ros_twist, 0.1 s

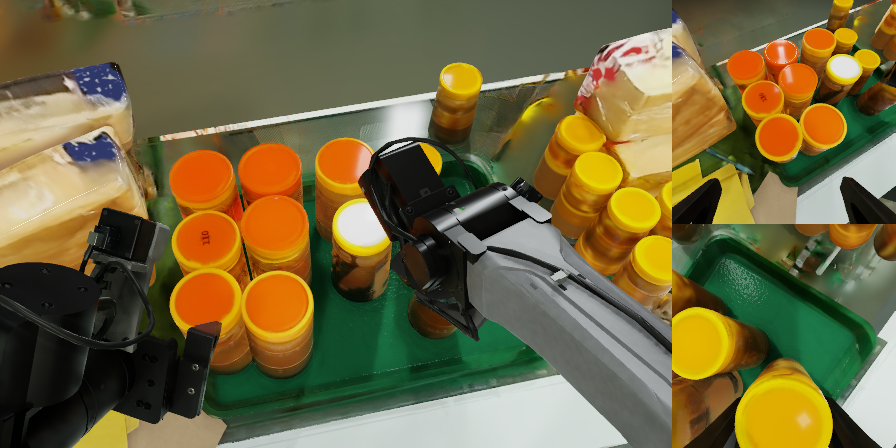R 279 -208 122, 32 -32 -89, -82 -57 -9, 59. L 235 84 242, 66 -35 -66, -47 -88 0, 92. Camera 1 -24 728, 52 -10 -85, -18 -98 0

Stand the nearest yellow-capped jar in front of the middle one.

right_twist: {linear: {x: 0.000, y: 0.000, z: -0.055}, angular: {x: -0.08, y: 0.19, z: -0.05}}
right_gripper: {position: 0.042}
left_twist: {linear: {x: 0.000, y: 0.000, z: 0.000}, angular: {x: 0.00, y: 0.00, z: 0.00}}
left_gripper: {position: 0.092}
